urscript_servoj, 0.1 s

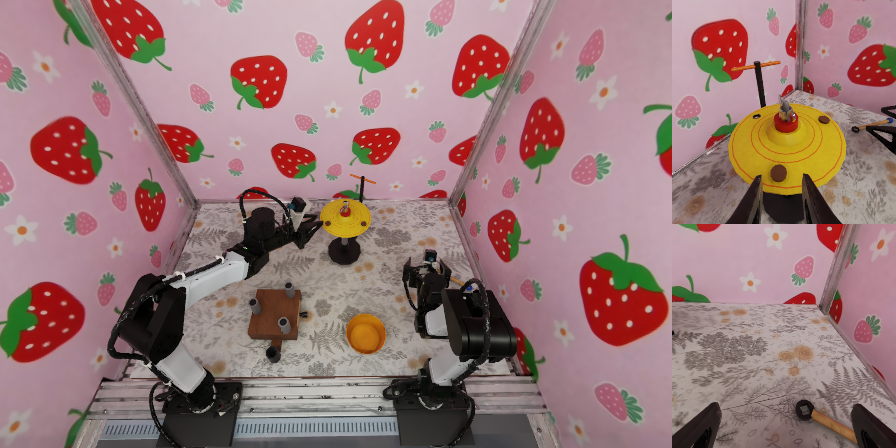R joints -2 92 12 67 10 -4, 361 -352 108, 95 -22 -22, -20 -97 11, 95. L joints -29 98 64 22 23 7, 419 1 258, 60 -78 -19, -80 -60 -4, 29. Camera -126 -56 898, 64 0 -77, -1 -100 -1
servoj([-0.0338, 1.6139, 0.2067, 1.1767, 0.1818, -0.0710]) # right
rq_move(0) # right
servoj([-0.4974, 1.7126, 1.1110, 0.3805, 0.4081, 0.1275]) # left
rq_move(176) # left

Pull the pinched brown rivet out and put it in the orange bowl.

servoj([-0.4903, 1.7935, 1.3373, -0.0054, 0.4572, 0.2288]) # left
rq_move(173) # left
